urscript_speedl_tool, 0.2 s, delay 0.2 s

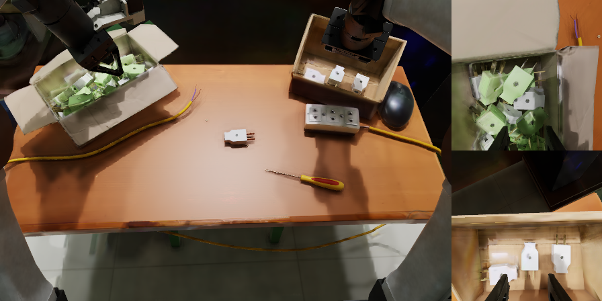R 244 457 462, 21 87 45, 91 0 -42, 39. L -203 450 413, 27 95 13, 60 -6 -80, 36. Camera 564, 1 89 46, 100 -1 0

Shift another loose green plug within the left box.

speedl(in_tool([-0.031, -0.007, -0.033, 0.09, -0.25, -0.16]), a=5) # right
rq_move(149) # right
speedl(in_tool([-0.010, -0.021, -0.004, 0.35, -0.13, -0.93]), a=5) # left
rq_move(159) # left
